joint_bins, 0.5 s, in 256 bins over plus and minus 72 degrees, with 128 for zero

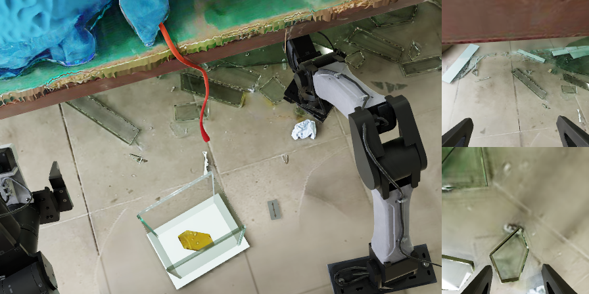R joints 10 124 80 -42 9 55, 395 -233 25, 7 -13 -99, -72 -69 3, 55. L joints 17 51 65 -49 15 9, 272 322 358, 82 -1 -57, -1 -100 1, 92. Camera 11 53 1321, 24 -5 -97, -20 -98 0

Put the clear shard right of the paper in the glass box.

128 130 128 130 128 128 155 128 128 128 128 128 128 255
